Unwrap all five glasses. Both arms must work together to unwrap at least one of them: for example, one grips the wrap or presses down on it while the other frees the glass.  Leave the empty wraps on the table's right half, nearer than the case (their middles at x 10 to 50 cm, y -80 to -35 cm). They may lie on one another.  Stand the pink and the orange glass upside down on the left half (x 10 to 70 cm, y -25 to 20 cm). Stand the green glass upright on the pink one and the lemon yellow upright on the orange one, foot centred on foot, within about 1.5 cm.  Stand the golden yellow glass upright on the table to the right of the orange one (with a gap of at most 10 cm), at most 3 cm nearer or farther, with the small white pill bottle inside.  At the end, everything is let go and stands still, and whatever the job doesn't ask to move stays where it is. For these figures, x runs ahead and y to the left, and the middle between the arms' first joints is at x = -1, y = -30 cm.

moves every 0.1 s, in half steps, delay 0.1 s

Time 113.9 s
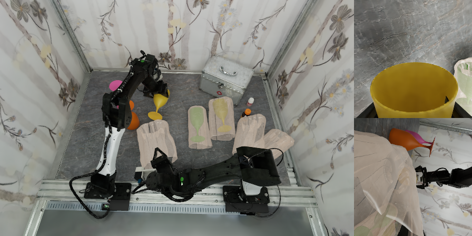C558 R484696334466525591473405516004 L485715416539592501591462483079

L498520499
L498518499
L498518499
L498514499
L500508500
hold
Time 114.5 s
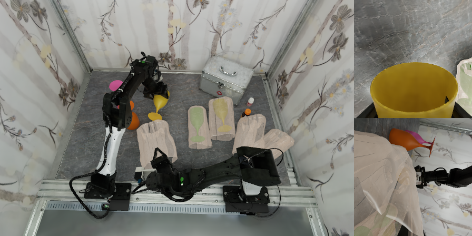C558 R484696334466525591473405516004 L485718416538592499591462483079

hold
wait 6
R505480504501500498498
R509462504
R515434506501502496498 L500496500
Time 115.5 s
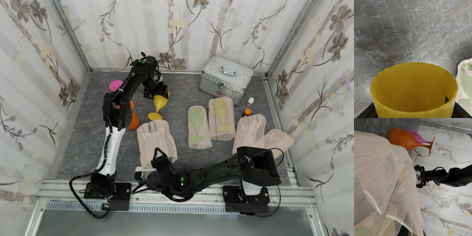C558 R484695334466525591474405516004 L485718416538592499591462484079

R518418509502504491498 L501492498504498498490
R524416511502506487498 L501490498506496499490
R524452511502504484498 L501488498506496499490
R527462511503506480498 L503464502515494496490
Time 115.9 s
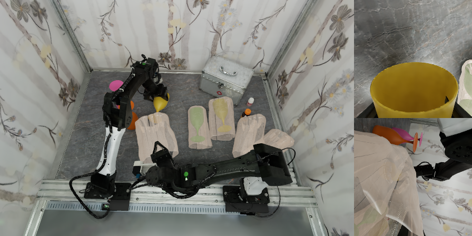C558 R485680334466523591478404516004 L484722414538593496592462486079

R529460512504506478498 L502446507522494497490
R529438512503506480498 L505438504525492497490
R528440513504506485498 L506440512525492497490
R529438512504506485498 L508444509527490498490
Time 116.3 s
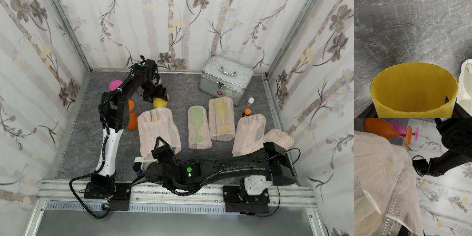C558 R488670334469523592474405515004 L484720413538592500592462487079

R530442513502506481498 L507448508528488499490
R531434516503506480498 L506446502530486500490
R529446515502506481498 L507444510530488500490
R535448517502508481498 L508438513533488500490
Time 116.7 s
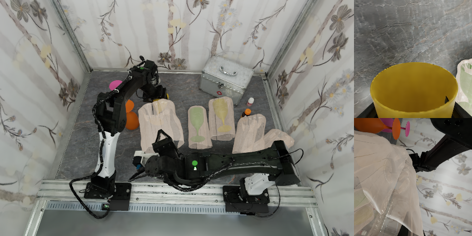C558 R490657335470523593472405515004 L484717411538592508592463490079

R537446518503508480498 L508438513534486498490
R538436519502510481498 L504440505534482498490
R531452519502508481498 L506442509531484499490
R545466524500510480498 L506436515534484498490
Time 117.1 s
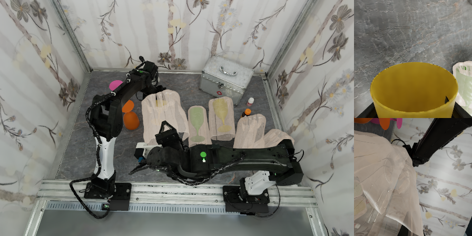C558 R493646336473523594471405515004 L485713409537591517593464491079

R555484529498512476498 L506434515537482498490
R569482535497516478498 L504434508538480499490
R561480529496514485498 L503436510536482499490
R571490529495514486498 L505436514537484498490
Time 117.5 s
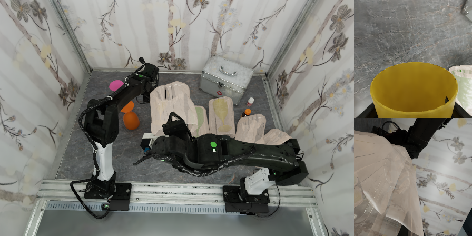C558 R501637340479524595469406517004 L486709407535589529594465495079

R581500532492516487498 L502440514538482499490
R592504537491520488498 L498444509538482499490
R577504531490516490498 L500444510536484499490
R574506528489514492498 L500442513538484499490
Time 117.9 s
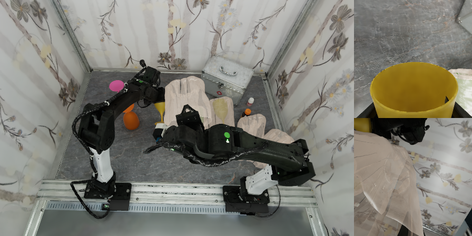C558 R513633345488526596470407521004 L486706405532586539594467497079

R575510527487512490498 L499446514541484499490
R584510531487514490498 L498450509540484500490
R569510525489510492498 L498450513537486501490
R568512526487510490498 L498446516538486499490
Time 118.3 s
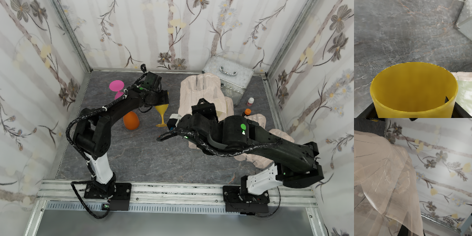C558 R526631349496528596473407526004 L486705403528582549595469498079

R567518528484510488498 L496446515541484499490
R573520533484514485498 L497446508543484500490
R556520525484508485498 L497446510538486499490
R557518523485506486498 L498442513540486497490
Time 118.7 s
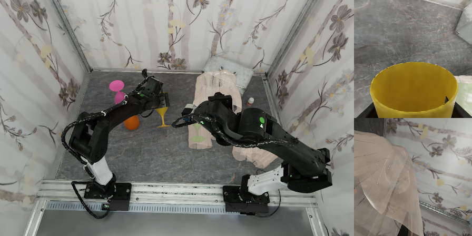C558 R539629354505532595478408532004 L486704401524578558596472498079

R561516526484506488498 L495442514540484497490
R573514530483510490498 L494446508541484499490
R552514524484504491498 L497446510537486498490
R548516519483504490498 L496444512540484497490
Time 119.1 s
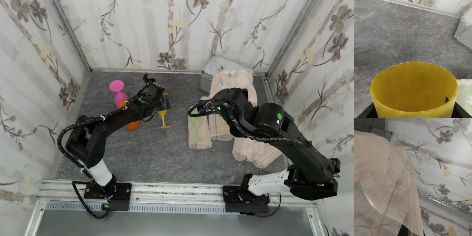C558 R552629358514535592480409538004 L486703399521572566597474498079

R552516514483504490498 L494440511541484496490
R569512512483510490498 L492442504542482497490
R555510507484506491498 L494440505538484496490
R558510493483506490498 L494438508541482496490
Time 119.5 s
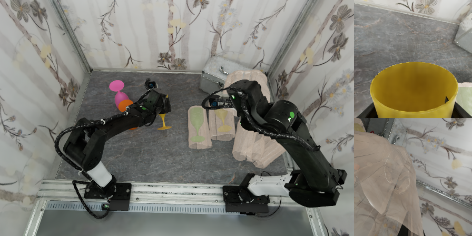C558 R564628360522539589483412543003 L486703398517566573597477499079

R559516485480508487498 L492438507541482496490
R573520480476512485498 L490440503542482497490
R559520482478508486498 L490440503538484496490
R560520477477508487498 L489438504539482495490
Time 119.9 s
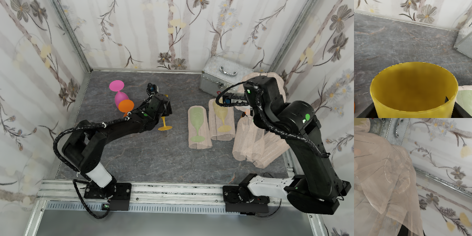C558 R574627359530542586485413547003 L486702396513559579598479500079

R561522476477506487498 L490436503541482496490
R572520472477510487498 L488440499542482497490
R555520477478504489498 L490442500537484498490
R544522481479500492498 L487438500538484496490
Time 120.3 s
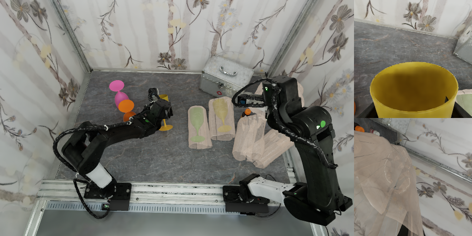C558 R587627354540545580487416553003 L486701395509551586598480502079

R536524489480496493498 L487436500538484496490
R535524494480494493498 L488442496536484495490
R524522501484490495498 L488444496534486495490
R507518510485488496498 L487444500529486495490
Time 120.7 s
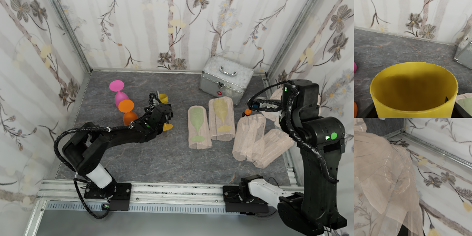C558 R599628348548547574490419558003 L486700394505541591598482503079

R492518521488484499498 L487448498534484498490
R485516524490486500498 L486452492539482502490
R486516525490488500498 L486462492541480509490
R490516523493492500498 L485470496539478515490
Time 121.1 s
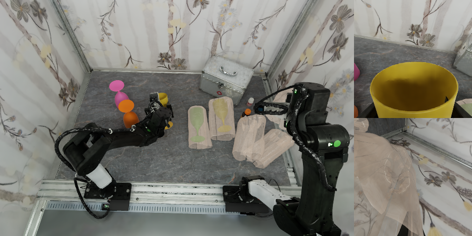C558 R600627346547548575488420559003 L486697392501531595598483504079

R492516521493492500498 L483472502538478516490
R492516521493494500498 L482468501538478513490
R494512518493496500498 L481466498538478513490
R495508514494496501498 L481466496536478512490
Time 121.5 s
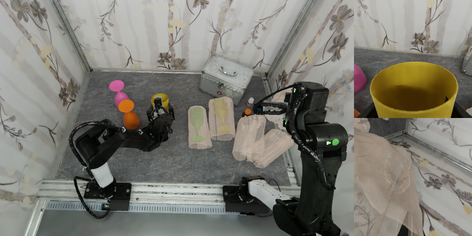C558 R599628347545548575486421560003 L486699393494520598600493507079

R497506508 L482468494536480512490
L480468493534480511490
L480466490530482507490
L481464488525486504490
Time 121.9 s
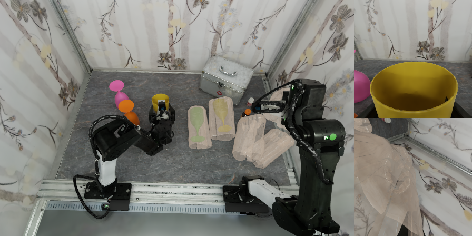C558 R598629349544551574485423562003 L486701394487505599599505513079

L481460488520488497490
L483466490515492494490
L487476490509492494490
L490482490506494495490
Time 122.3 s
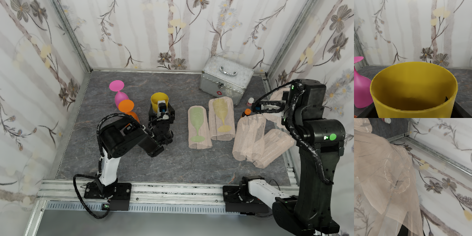C558 R598629349544551574485423562003 L485698393483498599598506517079

L492486491505494496490
L493490492504496495490
L494494495
L495498496
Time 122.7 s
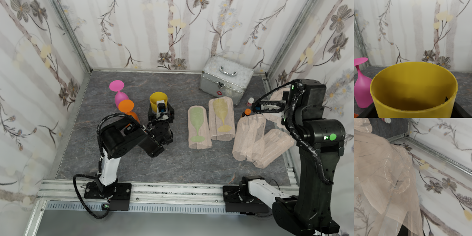C558 R598629349544551574485423562003 L484696392481496598598504519079

hold
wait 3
L502506501
L502514501
L502528501
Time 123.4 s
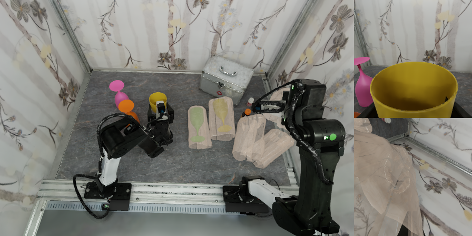C558 R598629349544551574485423562003 L483696392480496598598503520079

L502546501
L502550501
L502544501496502499490
L502526501
